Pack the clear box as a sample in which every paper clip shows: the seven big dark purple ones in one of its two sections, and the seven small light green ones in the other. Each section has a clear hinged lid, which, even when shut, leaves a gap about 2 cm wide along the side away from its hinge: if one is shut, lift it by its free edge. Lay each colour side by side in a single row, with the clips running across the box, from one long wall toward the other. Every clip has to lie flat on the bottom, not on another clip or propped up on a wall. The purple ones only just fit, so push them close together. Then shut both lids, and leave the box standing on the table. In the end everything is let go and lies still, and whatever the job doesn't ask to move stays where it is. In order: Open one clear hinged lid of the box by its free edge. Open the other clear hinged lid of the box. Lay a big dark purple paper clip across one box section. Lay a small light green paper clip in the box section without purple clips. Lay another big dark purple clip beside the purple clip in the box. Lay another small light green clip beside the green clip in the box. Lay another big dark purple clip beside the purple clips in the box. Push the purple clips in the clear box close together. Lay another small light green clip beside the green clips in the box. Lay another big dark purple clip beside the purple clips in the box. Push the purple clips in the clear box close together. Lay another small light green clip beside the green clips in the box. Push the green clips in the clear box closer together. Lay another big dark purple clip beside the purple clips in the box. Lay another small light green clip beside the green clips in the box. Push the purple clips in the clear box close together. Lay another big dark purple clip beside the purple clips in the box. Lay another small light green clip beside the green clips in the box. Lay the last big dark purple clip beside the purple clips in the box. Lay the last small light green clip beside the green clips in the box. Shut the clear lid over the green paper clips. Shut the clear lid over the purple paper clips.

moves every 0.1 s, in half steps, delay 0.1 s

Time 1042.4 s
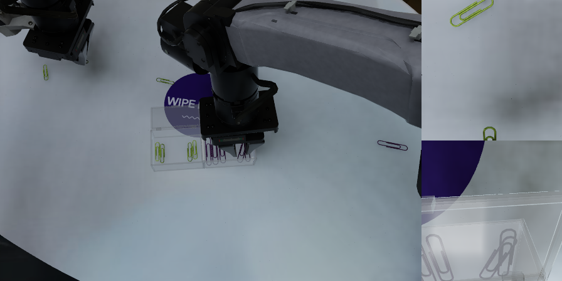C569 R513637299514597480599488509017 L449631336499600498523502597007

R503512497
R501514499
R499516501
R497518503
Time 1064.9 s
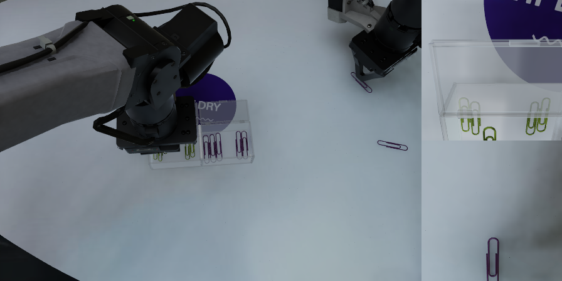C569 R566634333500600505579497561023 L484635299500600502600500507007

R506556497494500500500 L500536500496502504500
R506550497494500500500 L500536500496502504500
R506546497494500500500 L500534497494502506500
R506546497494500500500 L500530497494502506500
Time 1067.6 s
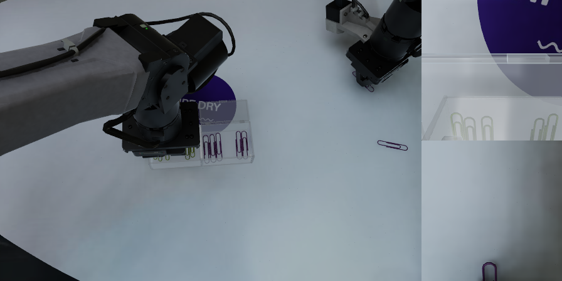C569 R567640333501600502579498561009 L485637299498600500600502506013

R454358478501496501500 L499372493
R435374457 L473402492497498503509
R418396443 L455432496496494504509
R418420437 L442458503496492504506
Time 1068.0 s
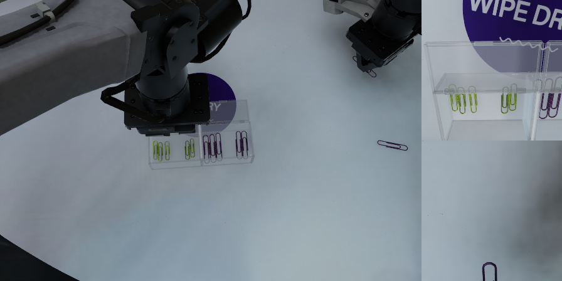C569 R561628332501600502577498563009 L488624301499600501600501506019

R424436443500504500500 L427464522497492503500
R425446447501504501500 L417464538500492500500
R425448450504504502500 L411464543501494499500
R425448450506504503500 L411464543
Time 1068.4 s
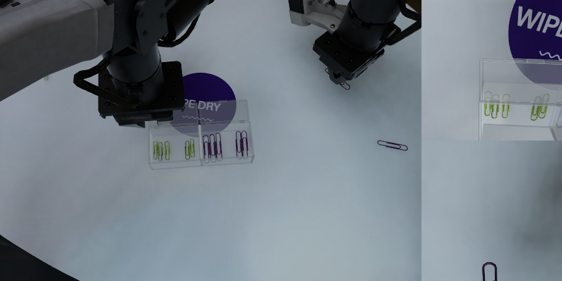C569 R548625324502600500575498566009 L478624306497600499599503511022

R425450447506506503500 L414464540503498497500
R426452449506506503500 L417464540
R425454447504506504500 L417464543503498497500
R426454449504506504500 L418464545
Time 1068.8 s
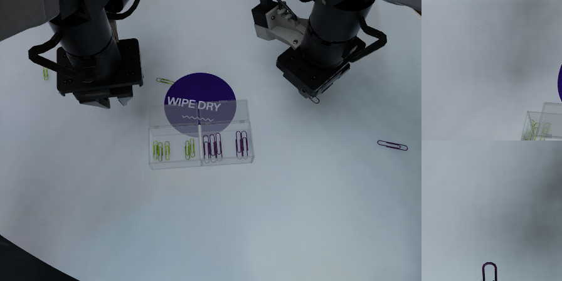C569 R536624318502600501574498567009 L465623313498600499599503515022

R425454450504506504500 L418470545503498500500
R423460451504506504500 L417480540
R420466454504506504500 L417488540496498501500
R422476456503506503500 L416492539494498503500
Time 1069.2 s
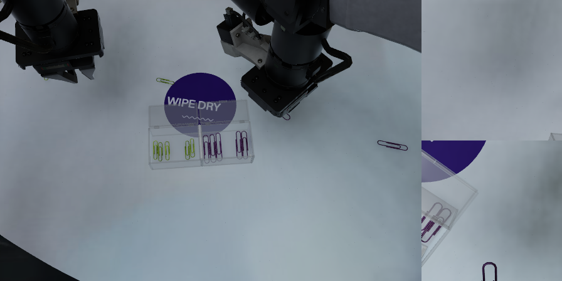C569 R524623310502600502573497568009 L453620322499600502598501519022

R434492463 L414496540494498503500
R446508469499506501500 L416498539496498501500
R457512478 L420500535
R464506488503504503500 L440498521
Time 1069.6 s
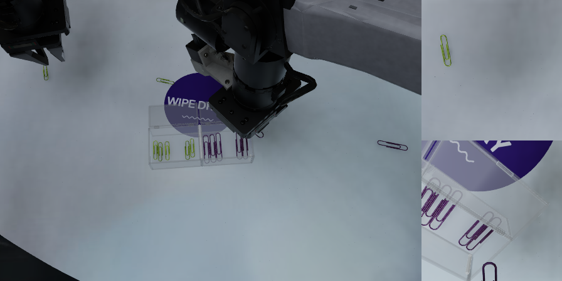C569 R515625304503600502573497569009 L441622330499600502598501522022

R472506494504504504500 L454504513496500501500
R479506498503502506500 L464510509
R484510498 L464514509496498501500
R487512495 L463514513
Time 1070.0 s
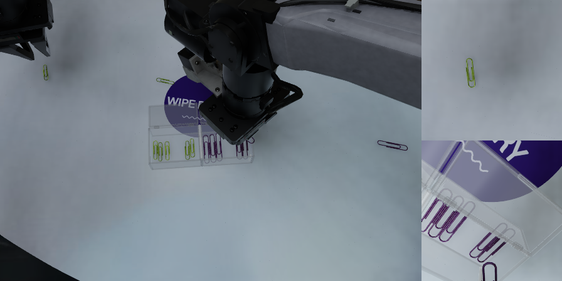C569 R513628304502600502573497568009 L435624333499600500598501522022

R489508497 L467508515
R489502497 L476504515503496500500
R489496497 L483504514504496502500
R490494496 L487508515504494502500
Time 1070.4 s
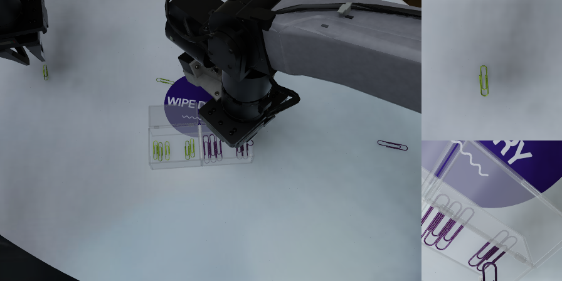C569 R512630304502600502573497568009 L432627333498600497597502523022

R490492496 L487514512504494502500
R492492494 L487518510503492500500
R492492494 L487518504501492501500
R492492494 L487514501500494500500
